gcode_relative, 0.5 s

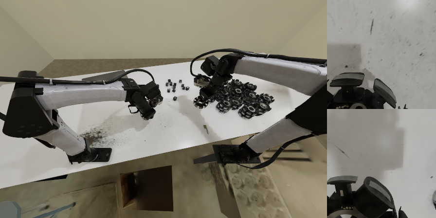R 289 -239 139, 7 4 -100, 56 -83 0, 35. L 211 91 84, 10 -14 -99, -75 -66 2, 35. Camera -61 1 573, 54 1 -84, 0 -100 -1

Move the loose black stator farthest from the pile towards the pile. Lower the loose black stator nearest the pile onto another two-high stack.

T1 G91 G1 X4.2 Y-73.6 Z0.0 A-0.3 B0.2 C-8.8 S0.0
T2 G91 G1 X8.3 Y-64.6 Z-19.3 A0.1 B-0.1 C-2.5 S0.0
